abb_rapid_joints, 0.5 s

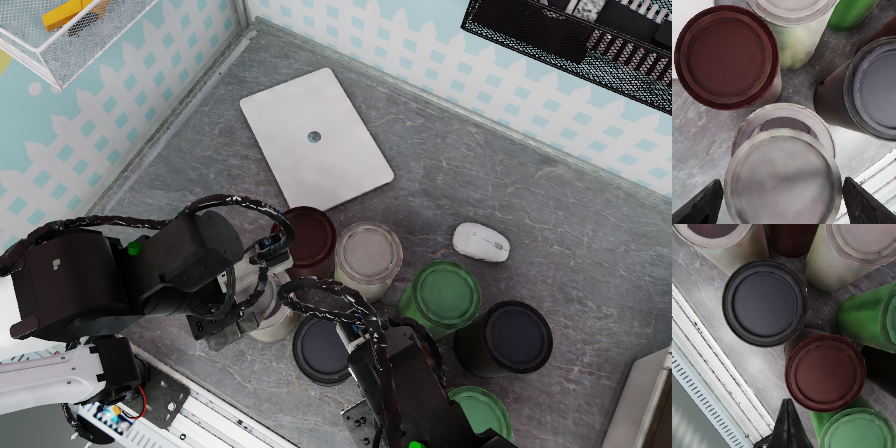R joints 58 83 87 -75 0 0, 167 -44 224, 18 27 -94, 84 -54 0, 0. L joints -35 60 61 -66 0 1, 194 169 186, 34 -24 -91, -58 -82 0, 87. Camera 135 5 762, 33 17 -93, 48 -88 2
T_ROB_R: MoveAbsJ [57.8,83.2,87.5,-74.9,0.5,0.2], vmax, fine, tool0;
T_ROB_R: g_MoveTo 0.0;
T_ROB_L: MoveAbsJ [-34.8,59.7,61.4,-66.0,0.1,0.6], vmax, fine, tool0;
T_ROB_L: g_MoveTo 86.9;

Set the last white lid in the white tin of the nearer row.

T_ROB_L: MoveAbsJ [-34.8,60.7,59.7,-64.5,0.0,0.2], vmax, fine, tool0;
T_ROB_L: g_MoveTo 83.6;
